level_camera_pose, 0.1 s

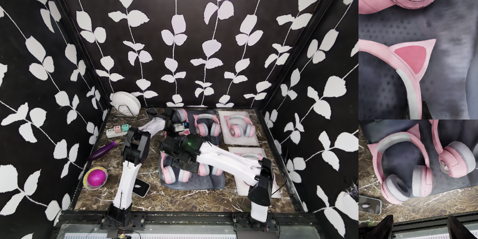R 38 705 308, 0 98 21, 97 6 -25, 69. L 0 873 597, 43 88 21, 12 17 -98, 15. Camera 897, 1 77 64, 100 -2 0
R510676327500598521597506475069 L500718399543588521512517402015

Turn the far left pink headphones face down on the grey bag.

R510676327496597523596510475079 L500715399542588521512517402000
